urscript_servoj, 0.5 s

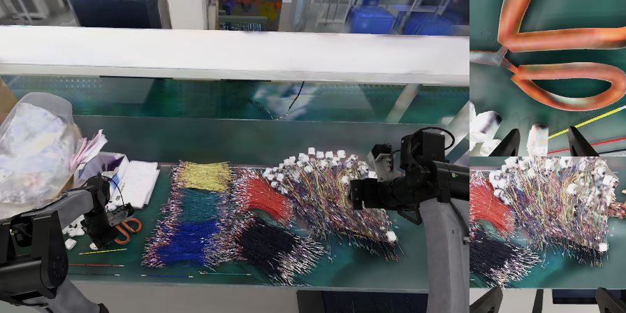R joints -13 76 98 -84 -5 -11, 276 -355 303, 46 -1 -89, -1 -100 1, 92. L joints 13 98 59 -50 -12 52, 269 414 26, -5 21 -98, -63 -76 -13, 50. Camera -70 -17 820, 68 0 -74, 2 -100 2
servoj([-0.2211, 1.3345, 1.7161, -1.4659, -0.0809, -0.1886]) # right
rq_move(0) # right
servoj([0.2343, 1.7180, 1.0298, -0.8703, -0.2012, 0.9110]) # left
rq_move(117) # left

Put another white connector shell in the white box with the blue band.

servoj([0.2500, 1.6982, 0.9690, -0.8346, -0.2017, 0.9353]) # left
rq_move(67) # left
